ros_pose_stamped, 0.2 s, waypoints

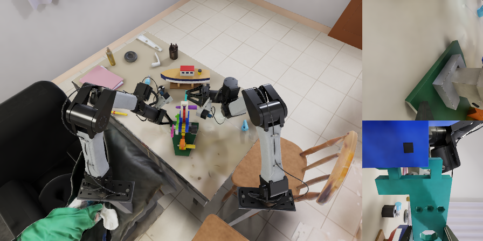R 404 3 117, 3 100 -1, -2 1 100, 32. L 316 82 24, 1 -77 -64, -50 -56 66, 0. Camera -189 0 857, 53 3 -85, 5 -100 -1
right_pose: {position: {x: 0.4040, y: 0.0026, z: 0.1168}, orientation: {x: 0.003, y: 0.709, z: 0.705, w: 0.019}}
right_gripper: {position: 0.0318}
left_pose: {position: {x: 0.3164, y: 0.0817, z: 0.0239}, orientation: {x: 0.876, y: -0.234, z: 0.112, w: 0.408}}
left_gripper: {position: 0.0000}

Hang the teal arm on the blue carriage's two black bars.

right_pose: {position: {x: 0.4001, y: 0.0038, z: 0.1192}, orientation: {x: -0.001, y: 0.709, z: 0.705, w: 0.020}}
right_gripper: {position: 0.0000}
left_pose: {position: {x: 0.3117, y: 0.0848, z: 0.0132}, orientation: {x: 0.886, y: -0.227, z: 0.096, w: 0.393}}
